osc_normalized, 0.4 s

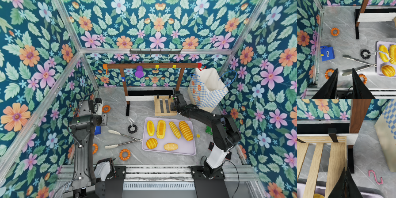R 447 -145 116, 71 2 -71, 2 -100 0, 4. L 239 339 257, 56 0 -83, 0 -100 0, 31. Camera -127 72 901, 63 -1 -78, 0 -100 1

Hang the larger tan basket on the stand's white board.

[0.000, 0.001, -0.001, 0.002, -0.004, 0.000, 1.00, 0.000, 0.000, 0.000, 0.000, 0.000, 0.000, 0.34]
